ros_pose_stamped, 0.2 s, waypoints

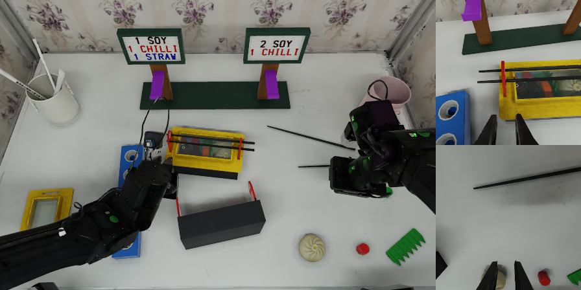R 252 -273 101, 16 5 -99, -13 -99 -7, 17. L 317 116 93, 85 -14 -51, -16 -99 -1, 19. Camera 8 -9 717, 49 0 -87, 0 -100 0
right_pose: {position: {x: 0.2522, y: -0.2725, z: 0.1011}, orientation: {x: -0.994, y: 0.069, z: -0.079, w: 0.028}}
right_gripper: {position: 0.0167}
left_pose: {position: {x: 0.3167, y: 0.1164, z: 0.0935}, orientation: {x: 0.866, y: -0.073, z: 0.493, w: 0.038}}
left_gripper: {position: 0.0191}

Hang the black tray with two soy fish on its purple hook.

right_pose: {position: {x: 0.2158, y: -0.3083, z: 0.0979}, orientation: {x: -0.993, y: -0.087, z: 0.073, w: -0.012}}
right_gripper: {position: 0.0172}
left_pose: {position: {x: 0.3203, y: 0.1209, z: 0.0991}, orientation: {x: 0.856, y: -0.053, z: 0.513, w: 0.030}}
left_gripper: {position: 0.0183}
